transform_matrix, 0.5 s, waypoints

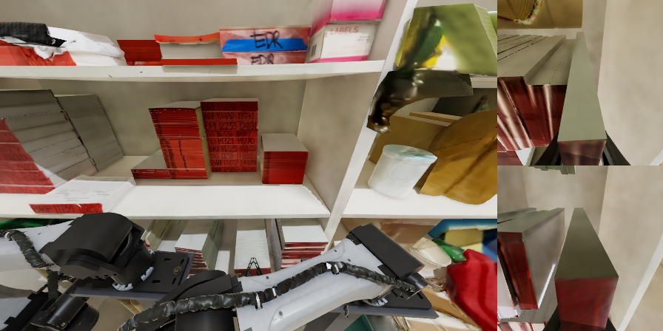R 91 -17 277, 100 3 -1, 1 5 100, 24. L 130 436 285, 100 -6 0, 0 0 100, 35. Camera -138 -12 763, 87 4 -49, 5 -100 0
right matrix: -0.030 0.009 1.000 0.091 0.998 0.051 0.030 -0.017 -0.050 0.999 -0.010 0.277; gripper: 0.024
left matrix: 0.060 0.002 0.998 0.130 0.998 0.001 -0.060 0.436 -0.001 1.000 -0.002 0.285; gripper: 0.035

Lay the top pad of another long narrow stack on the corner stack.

right matrix: -0.314 0.282 0.907 -0.020 0.938 0.242 0.249 -0.023 -0.149 0.928 -0.341 0.460; gripper: 0.000
left gripper: 0.034
